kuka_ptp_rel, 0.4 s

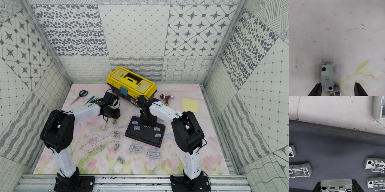R joints 34 113 85 -57 0 44, 320 -81 62, 6 6 -100, -16 -98 -7, 35. L joints -22 109 72 -28 0 -8, 406 135 48, 36 -19 -91, -27 -96 10, 44. Camera -109 -63 886, 63 0 -77, 0 -100 0

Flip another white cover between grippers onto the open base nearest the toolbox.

R: PTP_REL {A1 -0.49, A2 -9.74, A3 -13.30, A4 15.54, A5 -3.28, A6 -9.81}
R: GRIP(28.4)
L: PTP_REL {A1 1.60, A2 -4.64, A3 -6.29, A4 6.20, A5 13.70, A6 -7.67}
L: GRIP(43.7)
